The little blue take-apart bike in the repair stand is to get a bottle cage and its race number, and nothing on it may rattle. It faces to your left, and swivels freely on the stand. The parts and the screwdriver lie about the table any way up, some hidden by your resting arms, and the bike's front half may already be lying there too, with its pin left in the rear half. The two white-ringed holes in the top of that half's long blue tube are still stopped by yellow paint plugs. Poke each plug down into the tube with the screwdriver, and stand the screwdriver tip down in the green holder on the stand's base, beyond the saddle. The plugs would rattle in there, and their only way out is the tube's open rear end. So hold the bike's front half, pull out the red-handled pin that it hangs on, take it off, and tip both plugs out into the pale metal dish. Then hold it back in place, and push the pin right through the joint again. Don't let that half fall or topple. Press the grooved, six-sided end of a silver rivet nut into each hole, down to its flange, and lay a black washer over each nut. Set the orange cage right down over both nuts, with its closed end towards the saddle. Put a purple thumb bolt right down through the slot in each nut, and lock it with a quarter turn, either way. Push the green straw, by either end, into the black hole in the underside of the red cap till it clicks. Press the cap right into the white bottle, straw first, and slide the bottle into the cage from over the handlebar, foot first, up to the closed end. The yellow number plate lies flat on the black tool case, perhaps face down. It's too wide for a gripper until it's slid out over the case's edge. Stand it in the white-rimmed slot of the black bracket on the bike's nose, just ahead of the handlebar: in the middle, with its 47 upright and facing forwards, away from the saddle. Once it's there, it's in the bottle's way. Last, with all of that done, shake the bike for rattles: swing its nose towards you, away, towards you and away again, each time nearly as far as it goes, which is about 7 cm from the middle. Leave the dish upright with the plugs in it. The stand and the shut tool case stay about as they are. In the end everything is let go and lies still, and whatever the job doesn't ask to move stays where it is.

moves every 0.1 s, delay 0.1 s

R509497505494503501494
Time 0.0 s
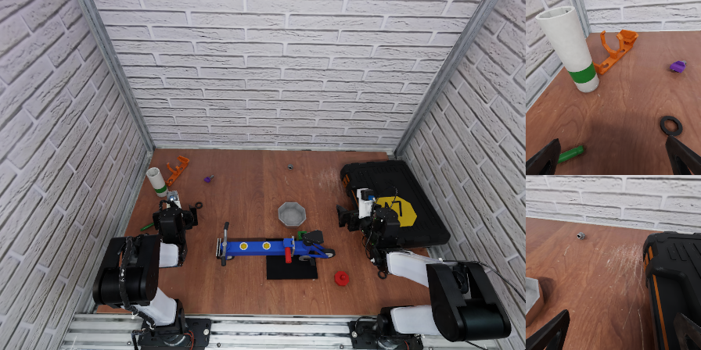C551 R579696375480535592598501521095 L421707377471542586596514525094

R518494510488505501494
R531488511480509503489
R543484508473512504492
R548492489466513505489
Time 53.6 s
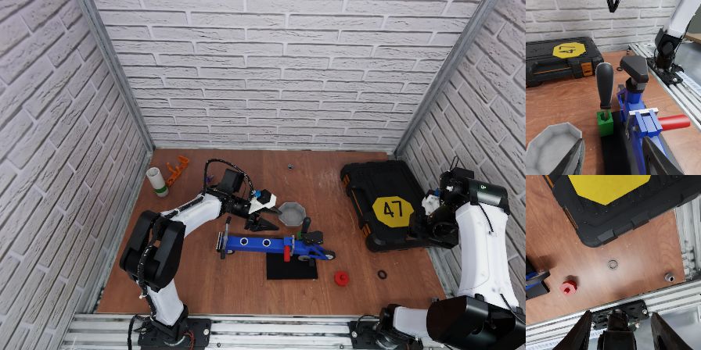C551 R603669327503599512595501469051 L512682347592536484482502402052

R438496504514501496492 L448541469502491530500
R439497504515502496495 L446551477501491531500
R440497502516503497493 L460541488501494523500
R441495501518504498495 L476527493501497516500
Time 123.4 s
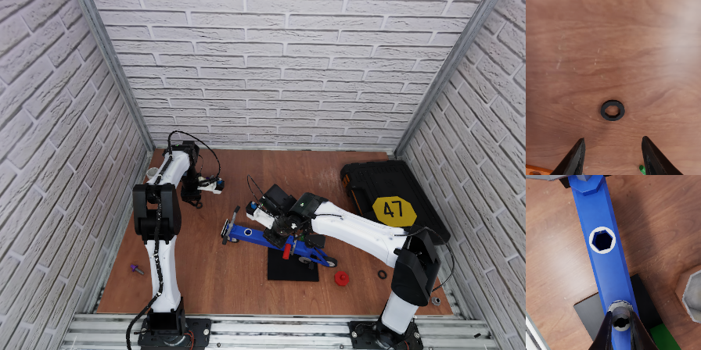C551 R507693341469593518550501586016 L438713389498600499506499400050

R500505495
R500505496
R500505496
R500505496
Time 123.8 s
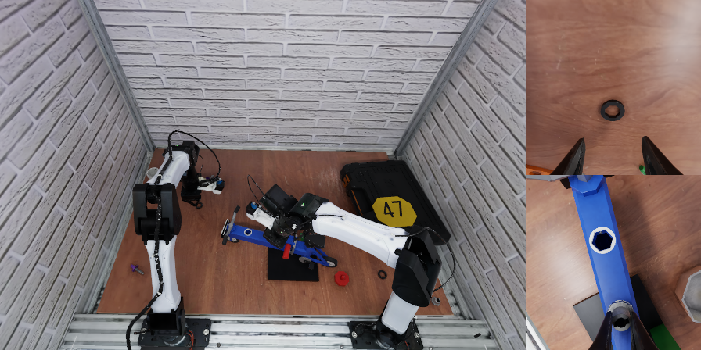C551 R507693341468593518550501586016 L438713389498600499506499400050

R500505496
R500505496
R500505496
R500505496
R500507498498501500490
R500510499497503501490
R500510499497503501490
R500510499497503500490
R500510498497502499490
R500510497497502499490
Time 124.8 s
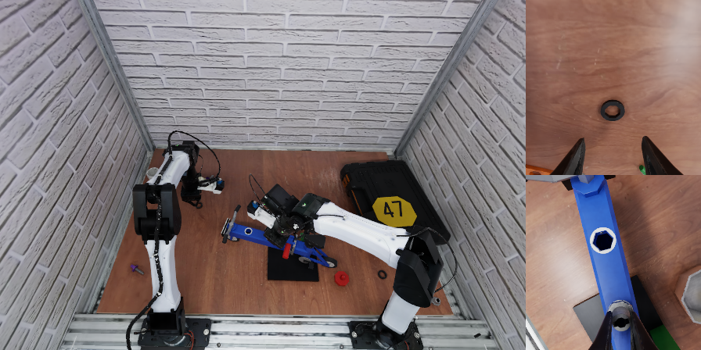C551 R507693342467593519551501586016 L438713389498600499506499400050

R500510497497502499490
R500510497497502499490
R500510497497502499490
R500510497497501499490
R500510497497501499490
R500510497497501499490
R500510497497501499490
R500510497497501499490
R500510497497501499490
R499510497497501499490
R500512498497503499490
R500515499497504499490
R500515499497504499490
R500515499497503499490
R500515498497502499490
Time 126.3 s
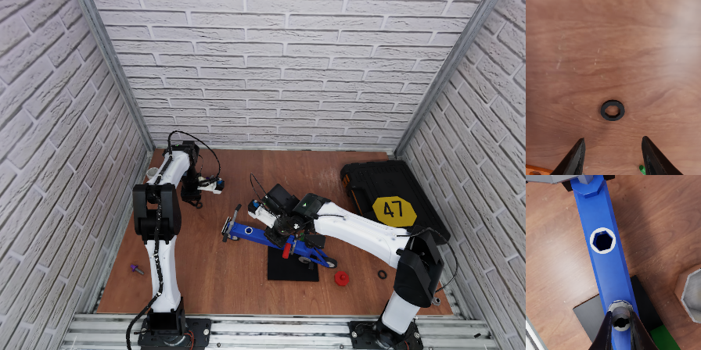C551 R507692342466592519553502585016 L438713389498600499506499400050

R500515498497502498490
R500515497497501498490
R499515497497501498490
R500515497497501498490
R500515497497501498490
R500515497497501498490
R500515497497501498490
R500515497497501498490
R500515497497501498490
R500515497497501498490
R500512498
R500509498498500499490
R500505499
R500503499499499500490
R500503499499500500514
R500503499499500500513
